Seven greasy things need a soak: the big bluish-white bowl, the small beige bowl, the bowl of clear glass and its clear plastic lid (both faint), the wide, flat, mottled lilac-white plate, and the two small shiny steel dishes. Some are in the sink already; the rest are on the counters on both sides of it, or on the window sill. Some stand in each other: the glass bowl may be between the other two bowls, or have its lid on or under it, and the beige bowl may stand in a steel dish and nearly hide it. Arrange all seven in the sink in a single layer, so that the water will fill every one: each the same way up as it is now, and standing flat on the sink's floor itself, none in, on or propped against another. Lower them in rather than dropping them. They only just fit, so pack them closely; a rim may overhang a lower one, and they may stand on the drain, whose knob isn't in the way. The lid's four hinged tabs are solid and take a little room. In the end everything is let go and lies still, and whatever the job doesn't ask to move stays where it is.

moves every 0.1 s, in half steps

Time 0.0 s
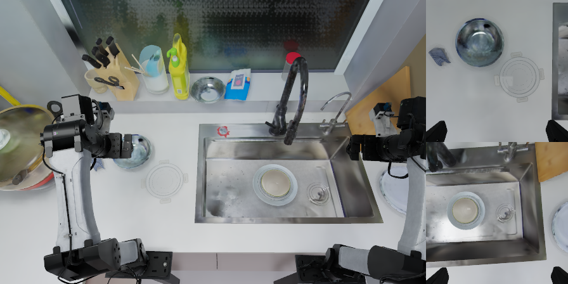C558 R607665344504589545600499493094 L426667348503591542600497499095

R486522493496500498460 L516526497494510502460
R475546484492500493460 L534550495488522503460
R475542484494500494460 L532548494488520503460
R479542490499504492478 L530548496489522507478
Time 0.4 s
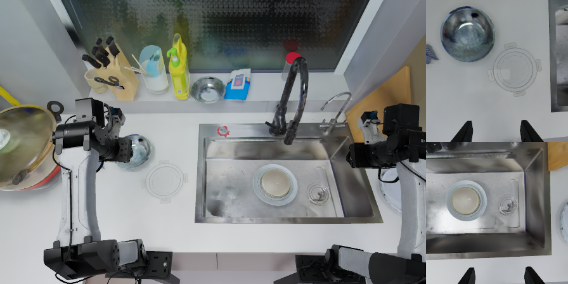C558 R602673341504592539600498496041 L431674348507593535600496491041

R484546501501506490488 L528550500493524510487
R476566500499506490500 L536566499489528509500
R484548505501506492500 L526546500493522508500
R485546507503506490500 L522540502497522508500
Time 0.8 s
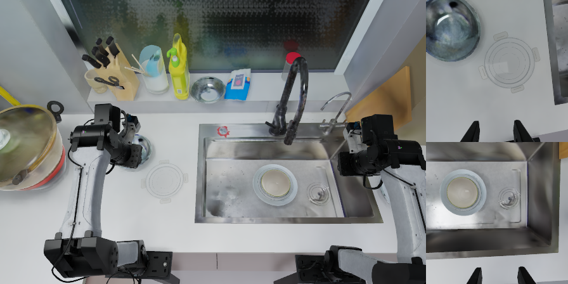C558 R598683340507594533600494496034 L437683347509596528598497479034

R485548509505506488500 L524546502495524510500
R476566502501504488500 L534564496491528511500
R484548505503506490500 L526548498493524510500
R485546507505508490500 L522550500493522510500
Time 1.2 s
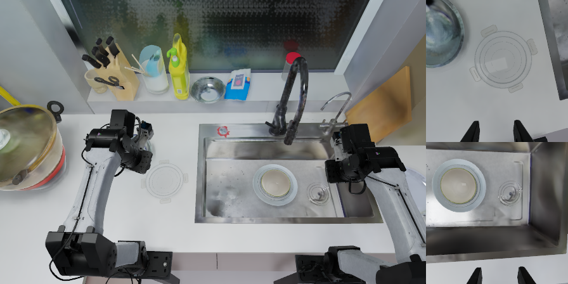C558 R594694338511595530599489498034 L442691347509597523594499467034

R481550507507508490500 L524556500491524509500
R474568500503504490500 L530572496487528511500
R482550503505504492500 L524558496489524509500
R481546507507506490500 L522556496491524507500
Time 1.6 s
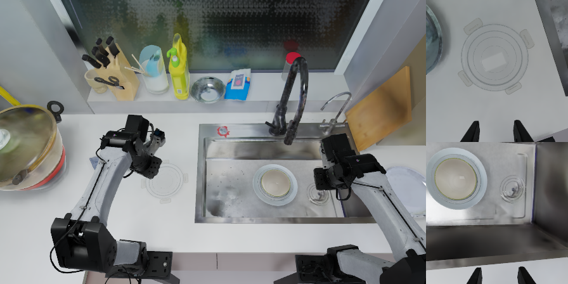C558 R590705337515595527599485499034 L447700346508598516590500456034

R477552508507504488500 L524558496493526508500
R470570502503502488500 L533572490489530509500
R480556503503504490500 L525560492489524509500
R479554507503504490500 L525558494491524509500
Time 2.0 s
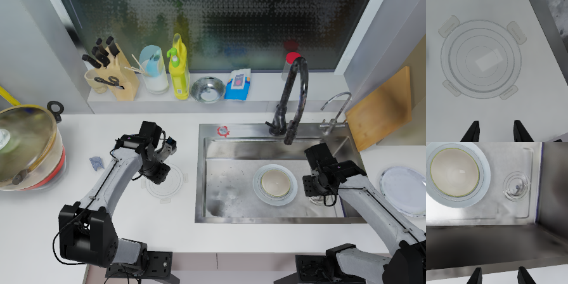C558 R585715335519595526598480501034 L452710345507599510583500445034

R473556510505504488500 L525558494491524509500
R465572507503500486500 L531570486489530509500
R475558506503502488500 L521558487489524507500
R473552514505502488500 L519560487491522507500
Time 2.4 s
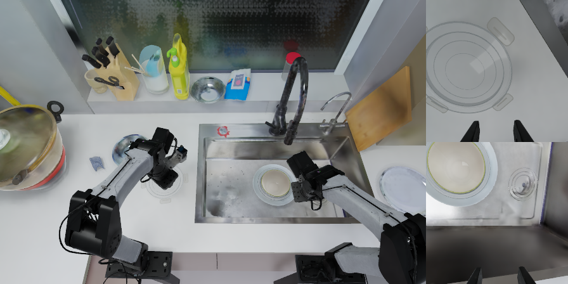C558 R580725335523594524597475505034 L457719343505600505576499435034

R468552522507500488500 L521562489491524507500
R459568519503498486500 L527576484489528509500
R471554514503500490500 L521562487489524509500
R470550522505500490500 L509536493494514506500
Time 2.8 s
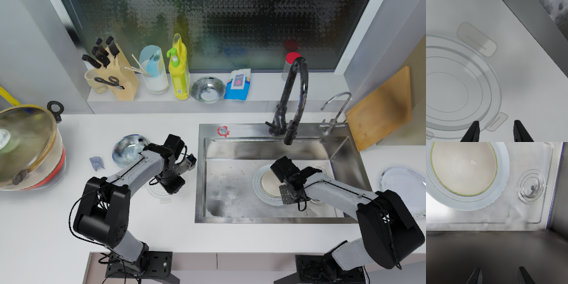C558 R573735337527593524595470509034 L461729342503600500568498427034

R468550530505498490500 L498512498498506504500
R457562533501494488500 L494504496
R464544531503496490500 L493504491498504504500
R461536545504496494500 L493504489496504504500
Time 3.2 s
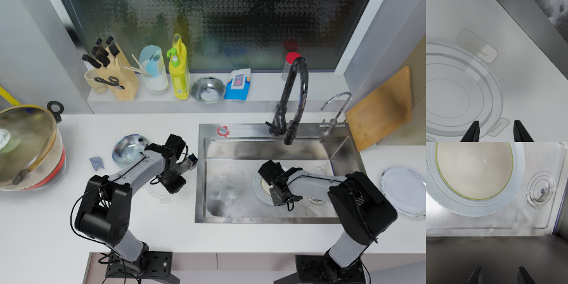C558 R568745339531593521593466513034 L462729343503600501567499426034

R458536551502494494500 L493504489496504504500
R452550555496492494500 L493504489496502504500
R465540540496492494500 L493504487
R467540538494492494500 L495504490
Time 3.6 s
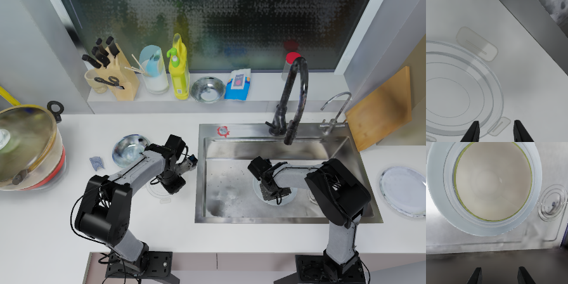C558 R561752347531593521592465516034 L461730343502600501566499425034

R467542544490490495500 L497502492
R462552547486488493500 L498500496
R472544532486488495500
R482538521484490495500
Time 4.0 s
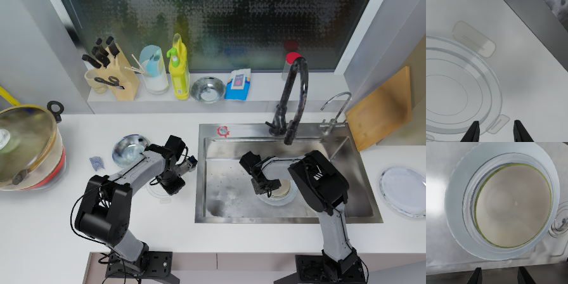C558 R555759355531593520592465520034 L461730342501600499566499425034

R491534515484490495500
R491534515484492495500
R495532508484492495500
R502528502484494495500
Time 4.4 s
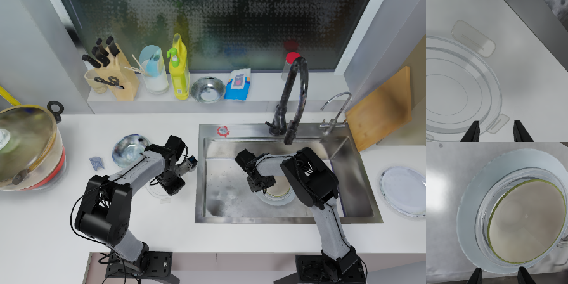C558 R551764359530594518591466525034 L461730342501600499566499425034

R504522500486496495500
R506520500486496495500
R504520500486496495500
R506520498486496495500
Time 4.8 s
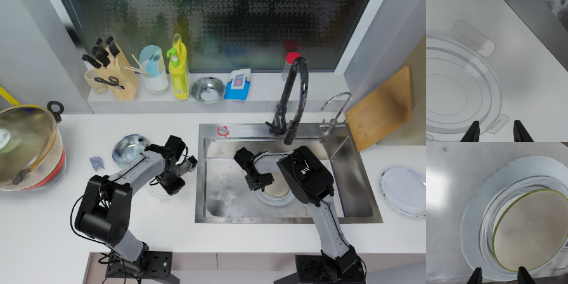C558 R550766361530594516590466527034 L461730342501600499566499425034

R506520498488496495500
R509518493488498495500
R511512491490498495500
R511510489490498495500
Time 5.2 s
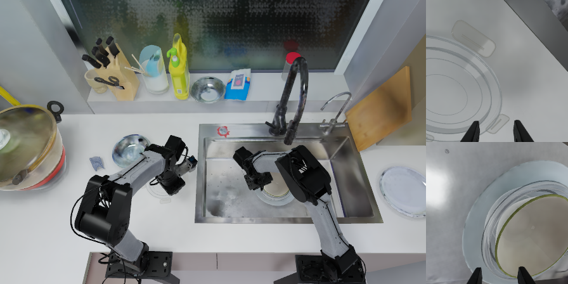C558 R550767362530594515590467528034 L461730342501600499566499425034

R511508489490498495500
R511508489490500495500
R511508489492500495500
R511508491492500495500
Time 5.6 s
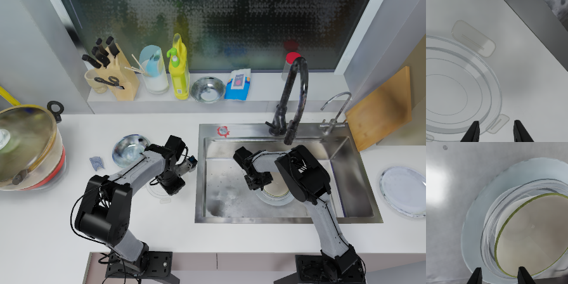C558 R550768361531594513590466529034 L461730342501600499566499425034

R509504491494500496500
R504502494
hold
hold
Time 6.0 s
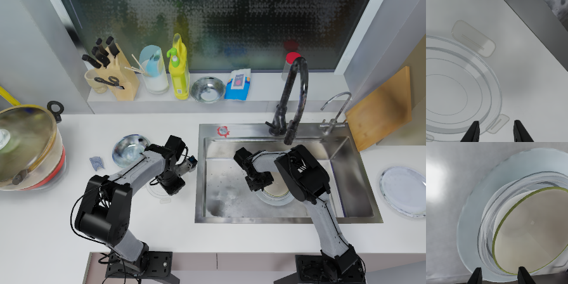C558 R551768360532594511589466530034 L461730342501600499566499425034

hold
hold
R500510502502500500480
R500516502500500500480
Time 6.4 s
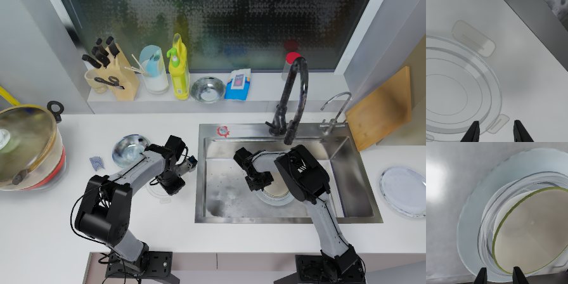C558 R551768360532594511589466530025 L461730342501600499566499425034

R500522502500500502489
R500520504
R499518508
R499518510
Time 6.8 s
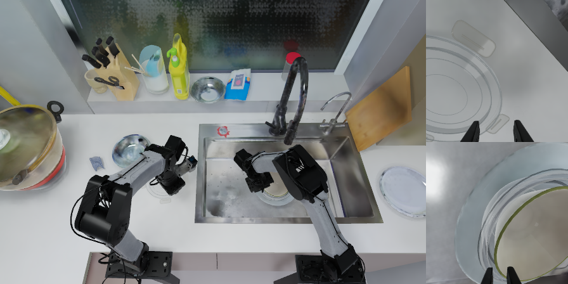C558 R552771360533594510589466530015 L461730342501600499566499425034

R501520508
R500516506
R500510506
R498506506
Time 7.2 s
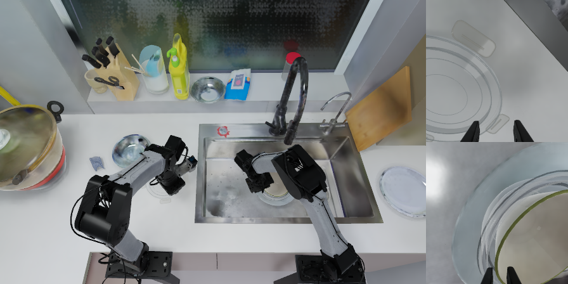C558 R552773360533594510589466530015 L461730342501600499566499425034

R498504504
R498504504
R498504502
hold
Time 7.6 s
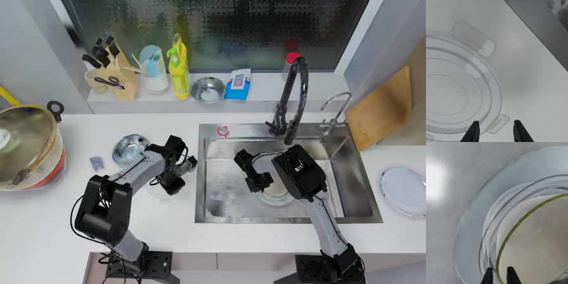C558 R552773361532594511589466530015 L461730342501600499566499425034

hold
R502502498
R504502496
R504502496
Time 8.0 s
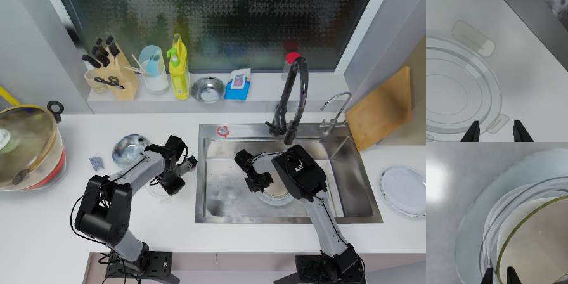C558 R552774361531594511589467530015 L461730342501600499566499425034

R502502496
hold
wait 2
R504500500500500500494
R508502501500500500494
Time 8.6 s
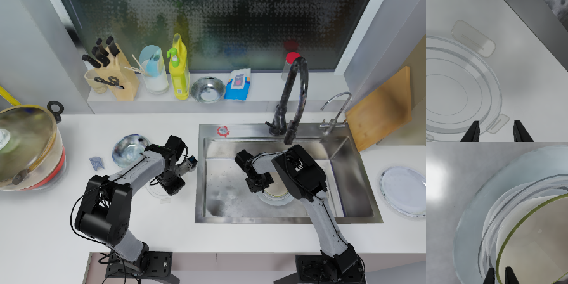C558 R552774361532594511589467530010 L461730342501600499566499425034

R508502501
R504500502
R502500504
R502504504
R504506504
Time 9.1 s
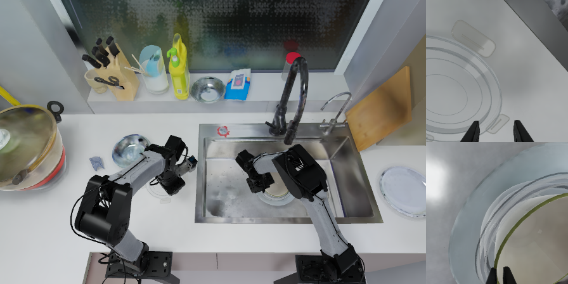C558 R553775361531594511589467530008 L461730342501600499566499425034

R504510504
R506510504
R506510504
R506510504
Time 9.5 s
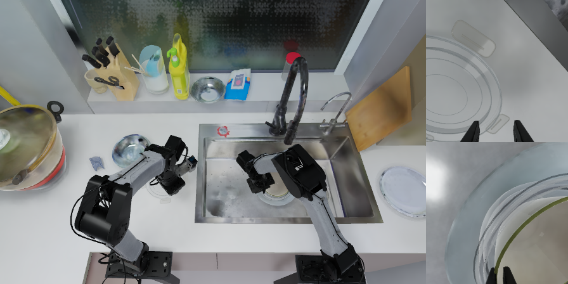C558 R554776361531594510589467530008 L461730342501600499566499425034

R506510504
R504508502
R504504502
hold
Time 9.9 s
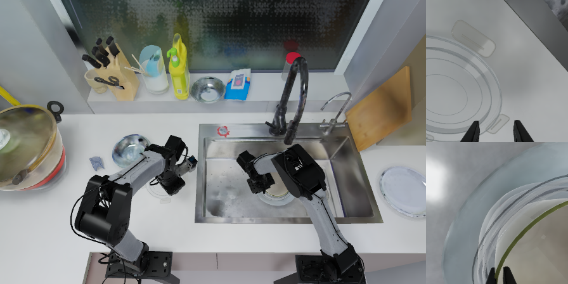C558 R554777361531594510590467530008 L461730342501600499566499425034

hold
R502500502502500498492
R502500502502500498492
hold
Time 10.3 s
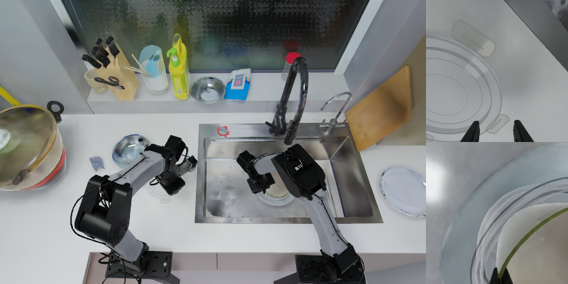C558 R554777362532594511589466530003 L461730342501600499566499425034

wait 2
R498484502
R496466504
R496446504
R498426504
R498404504
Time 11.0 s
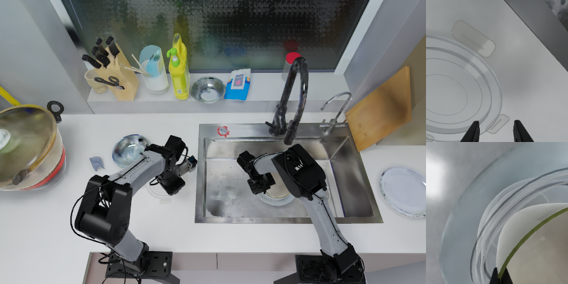C558 R554776360532594508589467531003 L461730342501600499566499425034

R499384508
R499400512508500501498
R501426510506500498498
R502452506
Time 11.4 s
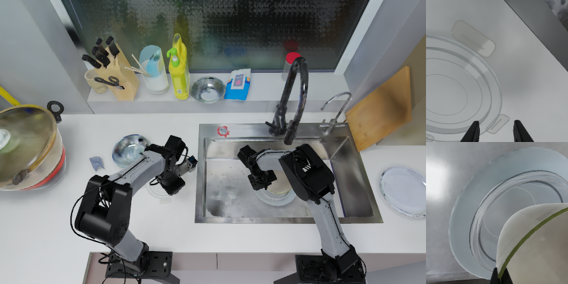C558 R554767361531595510590468531003 L461730342501600499566499425034

R504462504
R501462508
R501464510
R499464512506500498498
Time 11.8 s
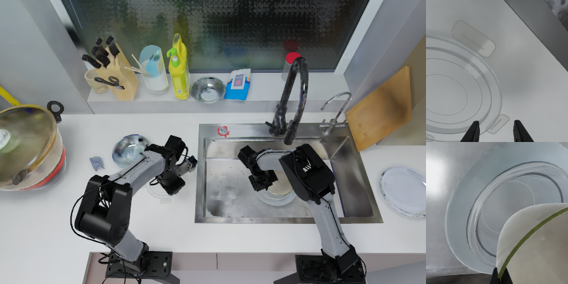C558 R555766359532594508589467531003 L461730342501600499566499425034

R497468516508500501498
R497478514506500498498
R501490510
R502498506
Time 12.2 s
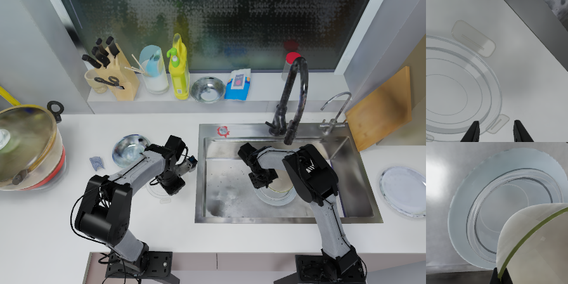C558 R554762361531594510589467531003 L461730342501600499566499425034

R502502504
R500502504
R500504504
R500504502
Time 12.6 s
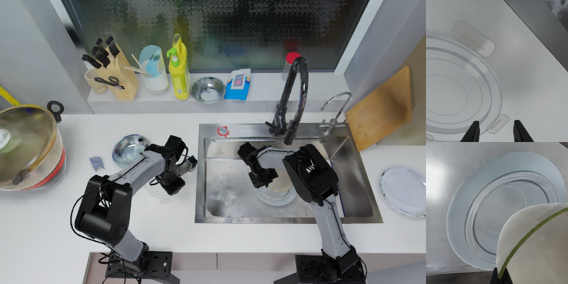C558 R554761361532594511589466530003 L461730342501600499566499425034

R500506500
R500506498
R500506498
R502506498
R502506498
R493470489512502497498
R483434481525504494498
R511432465529510490498
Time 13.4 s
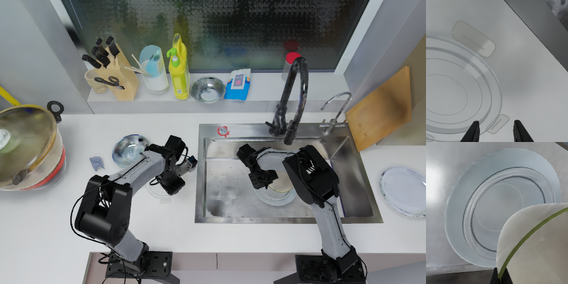C558 R554758359535593515589463527003 L461730342501600499566499425034

R533436458531512490498
R555458462527516490498
R575486467519520489498
R578498476513522491498
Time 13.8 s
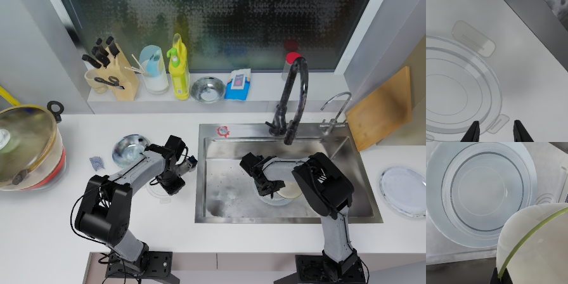C558 R562753351541589520588455519003 L461730342501600499566499425034

R584502482512522495498
R587506488510522497498
R585510490508520499498
R583516492506520500498
